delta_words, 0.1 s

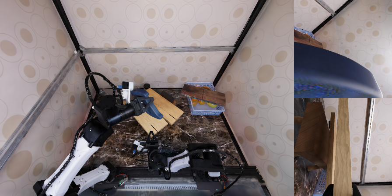R 21 709 312, -5 -2 100, 1 -100 -2, 19. L 8 414 336, 85 4 53, 35 -79 -50, 28. Camera 891, -1 76 65, 100 1 0

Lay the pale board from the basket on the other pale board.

R left 15 down 16 near 3 tipaway 1 ccw 4 tipright 3 close 19 L right 0 tipaway 0 close 28
